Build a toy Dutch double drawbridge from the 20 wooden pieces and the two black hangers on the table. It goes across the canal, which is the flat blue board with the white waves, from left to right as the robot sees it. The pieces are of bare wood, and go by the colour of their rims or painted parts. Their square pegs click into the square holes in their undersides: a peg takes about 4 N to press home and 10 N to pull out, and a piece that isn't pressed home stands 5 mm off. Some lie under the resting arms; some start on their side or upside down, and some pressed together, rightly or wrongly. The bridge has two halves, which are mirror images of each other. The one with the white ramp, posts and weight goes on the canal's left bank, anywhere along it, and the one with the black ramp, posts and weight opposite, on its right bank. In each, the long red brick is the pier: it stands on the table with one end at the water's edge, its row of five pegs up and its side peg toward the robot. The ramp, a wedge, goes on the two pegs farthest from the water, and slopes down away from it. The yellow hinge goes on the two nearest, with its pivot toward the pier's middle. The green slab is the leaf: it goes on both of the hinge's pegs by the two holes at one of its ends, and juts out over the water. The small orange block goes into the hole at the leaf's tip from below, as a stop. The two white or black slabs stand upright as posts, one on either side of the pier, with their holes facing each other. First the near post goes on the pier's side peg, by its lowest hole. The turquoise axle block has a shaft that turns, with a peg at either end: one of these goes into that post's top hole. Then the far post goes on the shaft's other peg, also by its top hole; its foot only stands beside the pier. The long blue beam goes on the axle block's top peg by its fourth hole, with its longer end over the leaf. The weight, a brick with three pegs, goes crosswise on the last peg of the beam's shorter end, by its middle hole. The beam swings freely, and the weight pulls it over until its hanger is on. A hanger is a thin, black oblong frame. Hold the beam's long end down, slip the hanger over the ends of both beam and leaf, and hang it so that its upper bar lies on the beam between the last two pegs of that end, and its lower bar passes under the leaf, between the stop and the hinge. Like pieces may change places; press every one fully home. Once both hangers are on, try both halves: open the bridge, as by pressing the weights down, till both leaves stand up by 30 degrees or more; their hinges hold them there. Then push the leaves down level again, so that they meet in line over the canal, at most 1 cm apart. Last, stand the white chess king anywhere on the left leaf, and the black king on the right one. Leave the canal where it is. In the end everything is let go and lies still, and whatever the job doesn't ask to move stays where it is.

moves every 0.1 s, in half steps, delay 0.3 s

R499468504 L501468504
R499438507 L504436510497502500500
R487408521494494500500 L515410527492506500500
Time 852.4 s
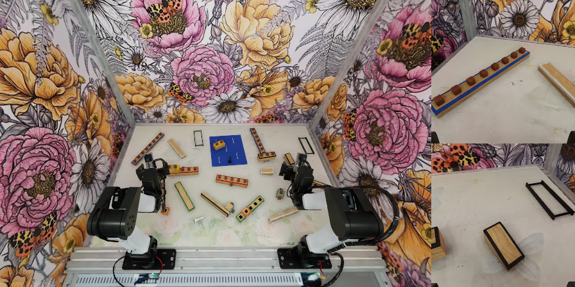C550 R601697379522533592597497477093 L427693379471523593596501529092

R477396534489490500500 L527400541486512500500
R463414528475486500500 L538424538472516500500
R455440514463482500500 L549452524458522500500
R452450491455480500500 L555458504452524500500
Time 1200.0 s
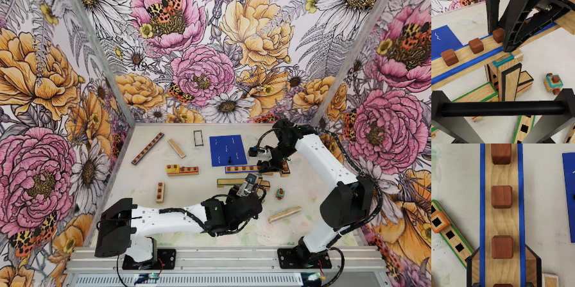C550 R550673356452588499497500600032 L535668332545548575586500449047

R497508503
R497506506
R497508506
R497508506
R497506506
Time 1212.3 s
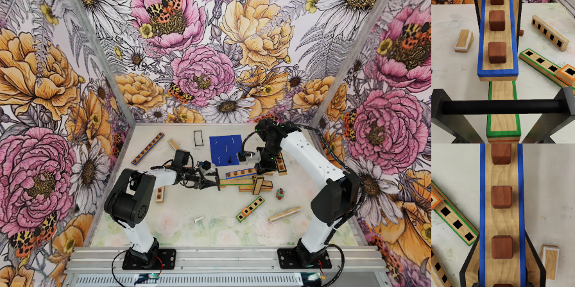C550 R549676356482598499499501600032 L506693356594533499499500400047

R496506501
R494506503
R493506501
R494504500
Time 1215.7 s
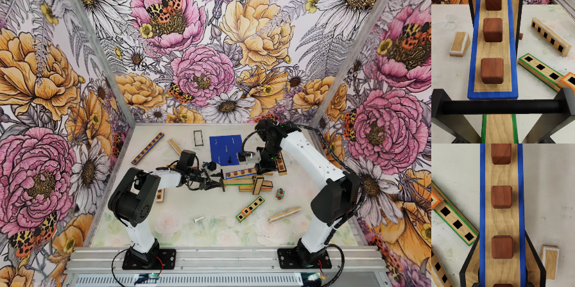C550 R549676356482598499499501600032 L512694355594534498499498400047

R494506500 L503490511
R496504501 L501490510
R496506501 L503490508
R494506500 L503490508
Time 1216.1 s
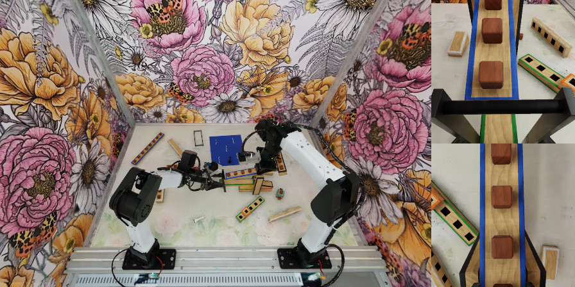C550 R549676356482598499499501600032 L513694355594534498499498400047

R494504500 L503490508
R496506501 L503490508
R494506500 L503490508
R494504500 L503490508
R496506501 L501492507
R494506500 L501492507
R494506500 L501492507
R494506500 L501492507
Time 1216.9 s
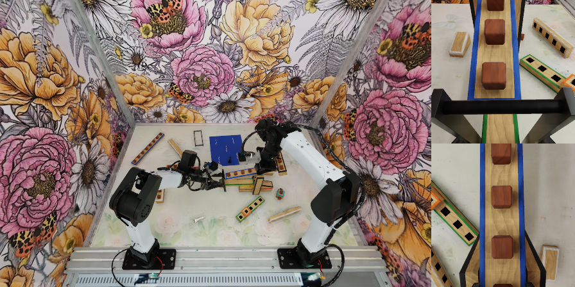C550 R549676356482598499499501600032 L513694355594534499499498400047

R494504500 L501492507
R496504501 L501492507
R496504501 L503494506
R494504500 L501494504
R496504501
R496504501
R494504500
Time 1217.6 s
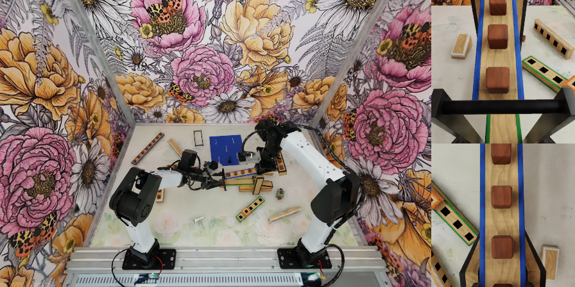C550 R549676356482598499499501600032 L513693356594533499499499400047

R494504500
R496506501
R496506501
R494506500 L506498500499498499490
R496504501 L510496501
R494506500 L523496500
R496504501 L530500499
R496504501 L528500500
R496504501 L523502503
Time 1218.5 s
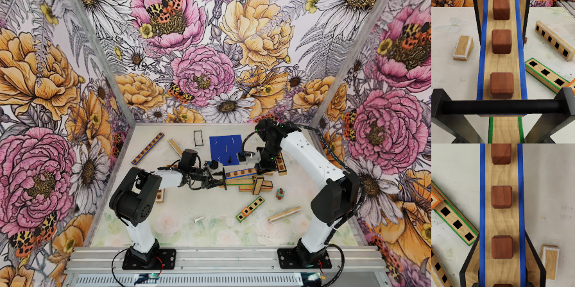C550 R549676356482598499499501600032 L514693356594533500500499400047

R496504501 L518502504
R494506500 L520502506
R496504501 L516502504
R496504501 L517500503
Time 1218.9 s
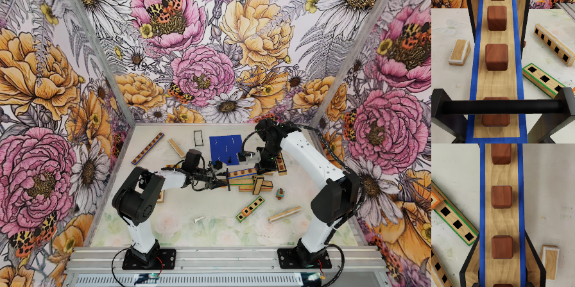C550 R549676356482598499499501600032 L518693356594533499500498400047

R496504501 L517500503
R494504500 L514500503
R496504501 L511500503
R496504501 L506502503
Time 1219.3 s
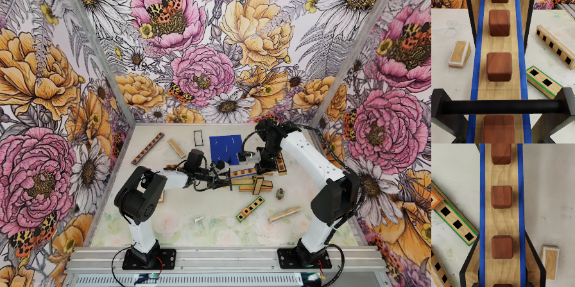C550 R549676356482598499499501600032 L521693356594533499500498400047

R496504501 L503502503
R494504500
R496504501
R496504501
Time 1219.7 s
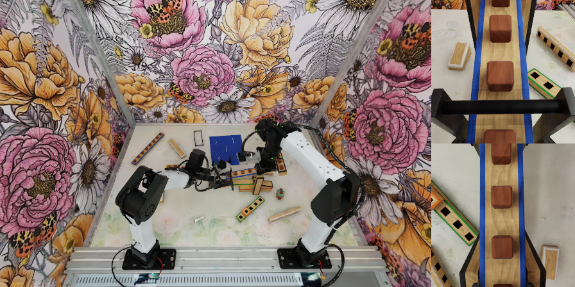C550 R549676356482598499499501600032 L522693356594533500500498400047

R496504501
R496504501
R494504500
R496504501
R496504501
hold
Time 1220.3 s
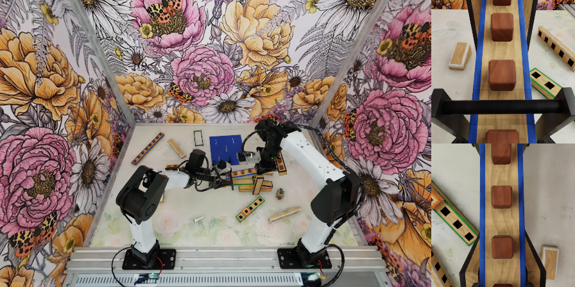C550 R549676356482598499499501600032 L522693356595533500500498400047

hold
hold
L494504503503498511490
L489510503506496520490
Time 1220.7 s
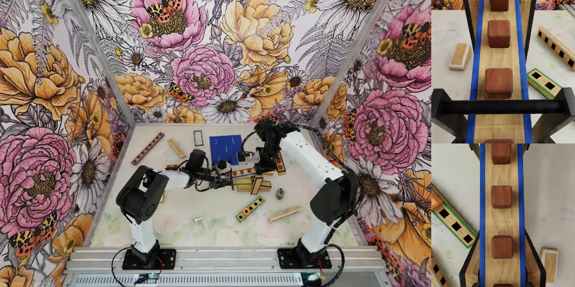C550 R548676357482598499499501600032 L522693356595533500500499400047

L487508501504496518490
L490512496503498514490
L493510496503498508490
L499506496
L499508496
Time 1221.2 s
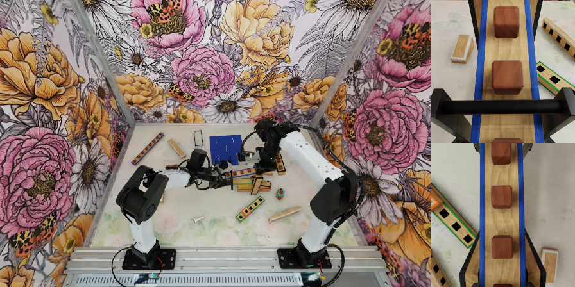C550 R548676357482598499499501600032 L521696357592539502502499400047

L500512497
L499510496
L499510496
L496508496
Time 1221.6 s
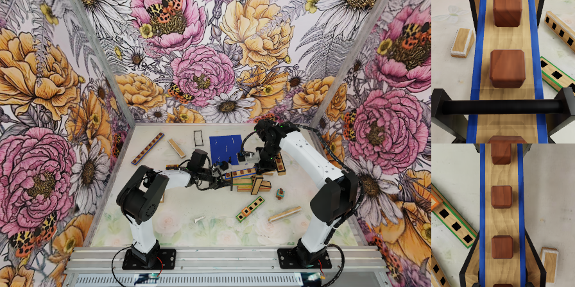C550 R548676357482598499499501600032 L522696357591541502503499400047

L496508496
L496508496
L496508496
L496508496
L496508496
L496508496
L496506496
L497504497
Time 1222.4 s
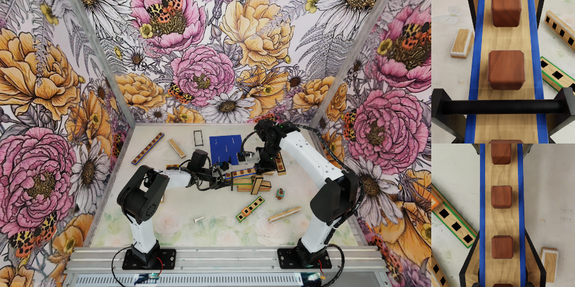C550 R548676357482598499499501600032 L522697357591540503503500400047

hold
hold
hold
L499500499500500500518
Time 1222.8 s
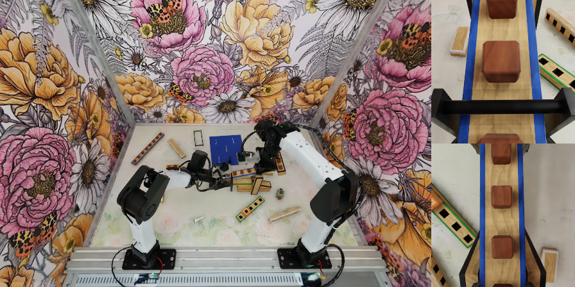C550 R548676357482598499499501600032 L522697357591541503503501400047

L499500499500500500518
L499500499500500500517
hold
hold
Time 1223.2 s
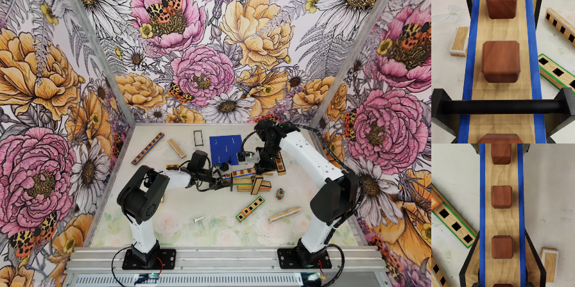C550 R548676357482598499499501600032 L522697357591541503503501400063

hold
hold
hold
hold
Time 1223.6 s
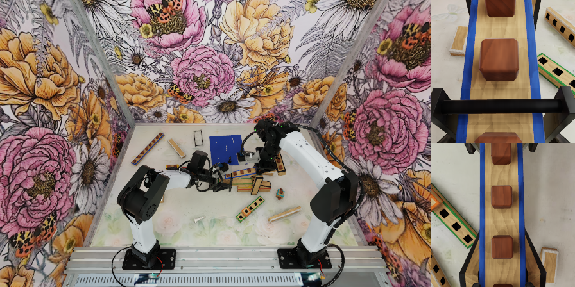C550 R548676357482598499499501600032 L522697357591541503503501400064

L472494500
L443490500
L425486496
L424472491
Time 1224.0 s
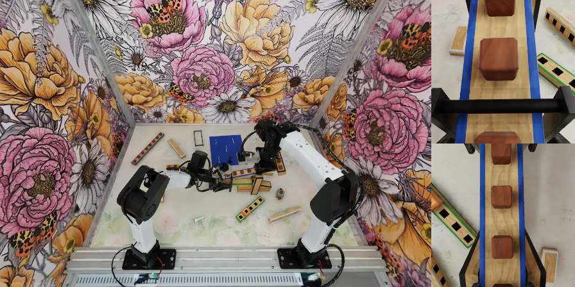C550 R548676357482598499499501600032 L521698357591541503502501400064

L452470483500508494500
R500500497500500503490 L465474476497510494500
R501500499500500506490 L466480474494510494500
R500500500500500506490 L465480476494510494500
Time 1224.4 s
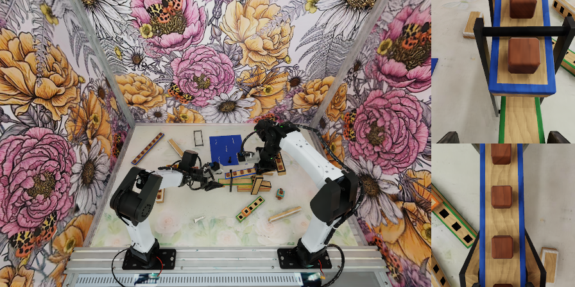C550 R548676357482598499499501600032 L509697359590543508507503400064

R501500499500500506490 L475478480494508494500
R501500499500502508490 L482476479496508493500
R501498499500502511490 L485476479497508494500
R501498499500502514490 L480474483497506494500
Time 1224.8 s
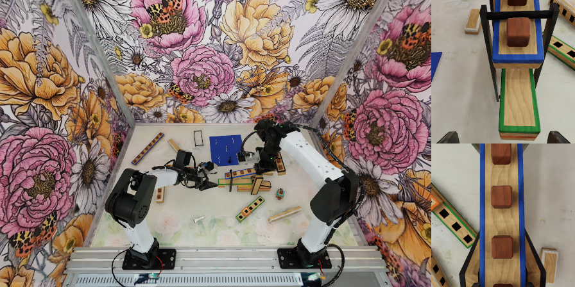C550 R548676356482598499498501600032 L504697359590543506506503400064

R503498500500502514490 L482474484496506493500
R503498500500502517490 L490476484496506493500
R503498500500502520490 L497476483496506493500
R504498499499502524490 L501476484497506492500
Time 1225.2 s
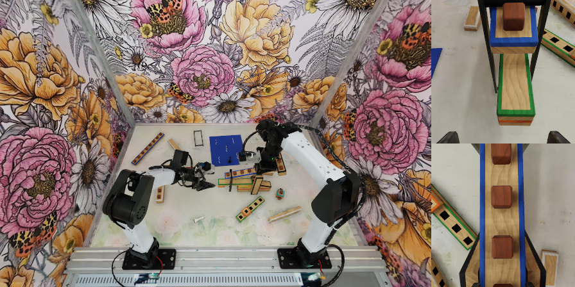C550 R549676356477597499498501600032 L501697358590544506505503400064

R504498499500502525490 L503474486497506492500
R504498499500500525490 L503474486497506492500
R504498499500500525490 L503476486497506492500
R503498500500500523490 L501476487497506492500
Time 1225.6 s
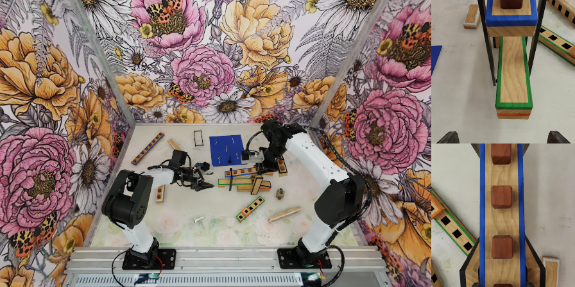C550 R549676357468595499499501600032 L501697358590544505505502400064

R503498500499500521490 L501476487497506492500
R503500497500500517490 L501476487496506493500
R506500497501500516490 L501476487496506493500
R504500496501500510490 L501476487496504493500
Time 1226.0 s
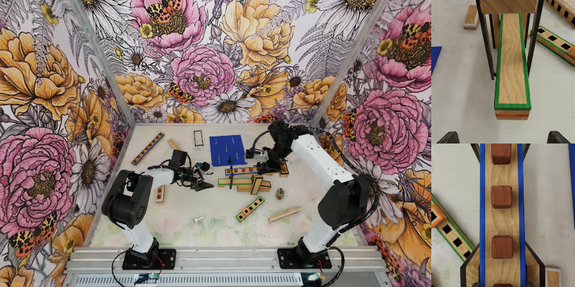C550 R550676357457590498499501600032 L501697358590543505504503400064

R503500497 L501474490497504492500
L501474490497504492500
R506500497 L501474490497504492500
R507500496 L501474490497504492500
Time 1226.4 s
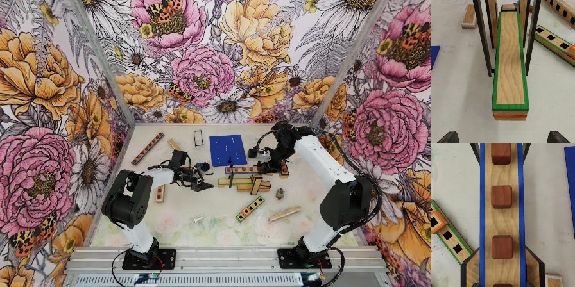C550 R550676357452587498499501600032 L501697357590544505504502400064

R508500497 L501474490497504492500
R508500497 L501474490497504492500
R508500497 L503478492497504494500
R508500497 L501486493496502496500
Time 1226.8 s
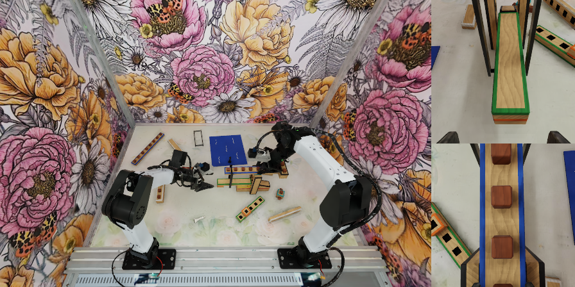C550 R549676357451587499498501600032 L501697357590543504504502400064

R508500497 L501494496
R508500497 L501496499
R507500496
R507500496
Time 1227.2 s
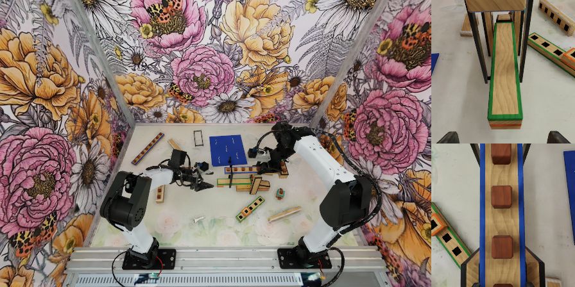C550 R549676357451587499498501600032 L501695356591541503502502400064

R506500494
R507500496499502499525
R507500496499502499525
R507500496499502499522
R507496490 L500496503
R507496487494502497500 L500496503
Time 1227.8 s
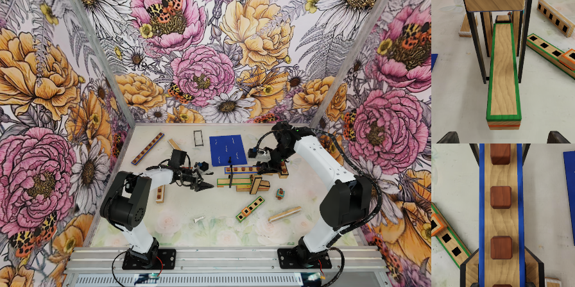C550 R549676358450586500498499600055 L501695356591541503502501400064

R509498486494502497500 L500496503
R521476487494502497500 L501496504
R531454489494502497500 L501496504
R534434477493512484500 L501496504
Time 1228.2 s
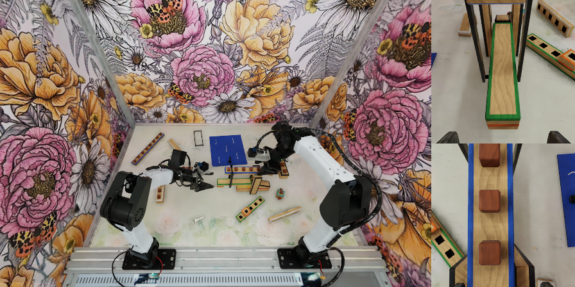C550 R549676359449586501498498600055 L501695355591541502502500400064

R533428465490524473500 L501498504
R523446443489544458500 L501498504
R517462429490562445500
R514468427504580445500
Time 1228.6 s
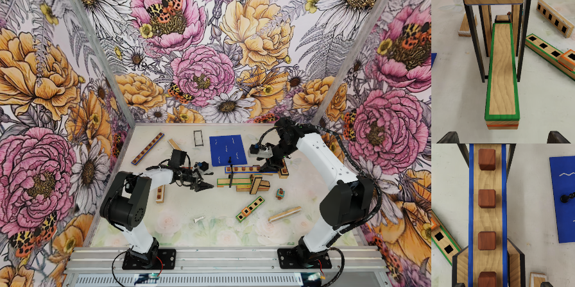C550 R550669360451587504500495600055 L501694356591541502503500400064

R523470441519594448500
R531484460533606462500
R533494482545612475500
R530506496555612493500
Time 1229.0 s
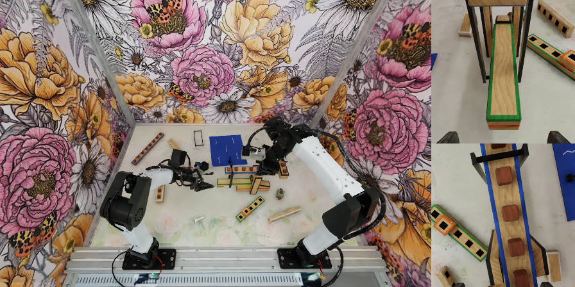C550 R546665348473595512522494597055 L501694356591541502503500400064

R523506509566610507500
R521512513573604526500
R516514516578600538500
R520516514579594554500
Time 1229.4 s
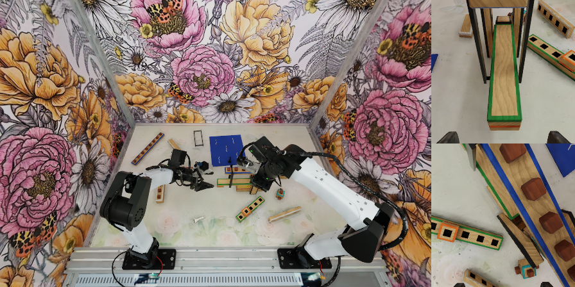C550 R545671340492593535558476578055 L501694356591541503503501400064

R517514514580590567500
R521510516578582575500
R521504518575576581500
R520492540562562571500
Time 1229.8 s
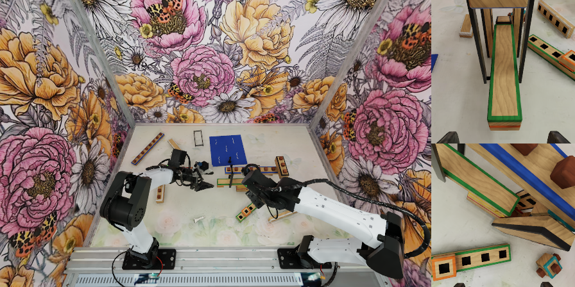C550 R546684335497580561584469544055 L501694356591541503503501400064

R515486558552550558500
R508466557541536544500
R508456545532528530500
R507452533525520520500
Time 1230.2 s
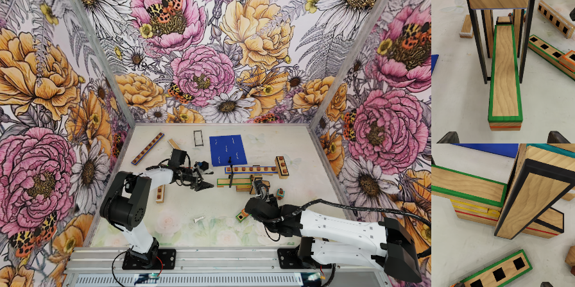C550 R549693334494563577598488517055 L501694356591540503503501400064

R513458524520518511500
R518466521517518506500
R521468518516518504500
R523468517516518504500
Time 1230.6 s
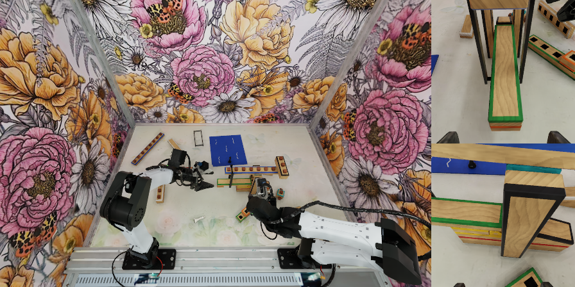C550 R547692338491557582599498512055 L501694356591540503503501400064

R523470517514518503500
R523470517514516503500
R523470517514516503500
R523470517514516503500
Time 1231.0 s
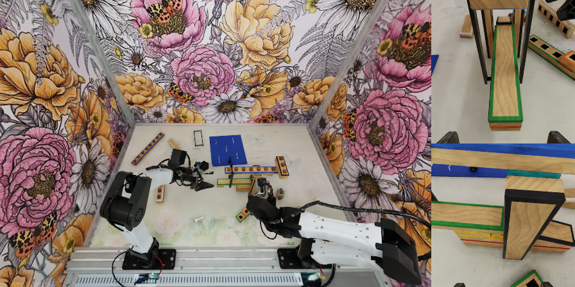C550 R547692338491557582599498512055 L501694356591540503503501400064

R523470517514516503500
R523470517514516503500
R523470517514516503500
R520472514514514503500
R514476511511512503500
R507484507507508501500
R506488506506506500500
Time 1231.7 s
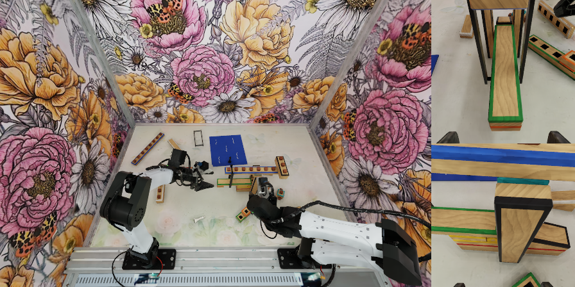C550 R549690339494554584600499508055 L501694356591540503503501400064

R504490504504504499500
R504490504
R503492503
R503492503
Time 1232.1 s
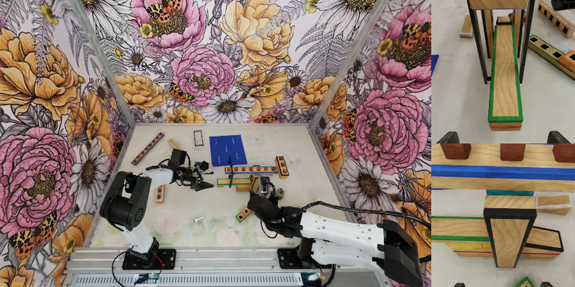C550 R549689339495553585600499506055 L501694356591540503503501400064

R503492503
R503492503
R503492503
R503492503
R500494503
R499494501
R499494501
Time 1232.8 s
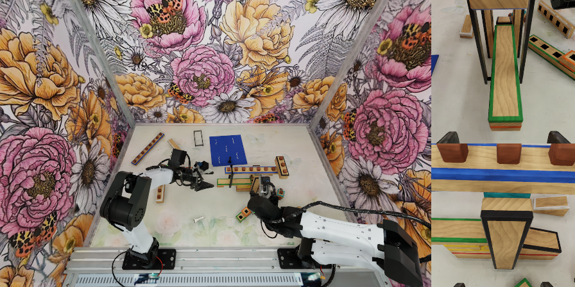C550 R550689340496552585600499505055 L501694356591540503503501400064

R499494501
R497506517503502503500
R496516530
R497522534
R494528528
